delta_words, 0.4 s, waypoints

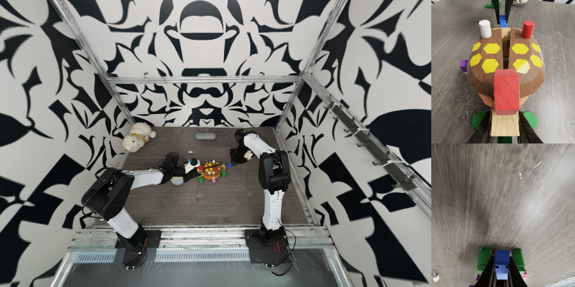R 117 739 434, -24 97 -9, 34 0 -94, 13. L -98 738 372, 83 52 21, 26 -2 -96, 26. Camera 801, 0 78 63, 100 -1 0

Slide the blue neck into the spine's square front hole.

R left 16 up 2 away 8 cw 3 tipleft 1 close 13 L left 1 down 2 away 9 tipaway 2 ccw 1 tipright 1 close 26
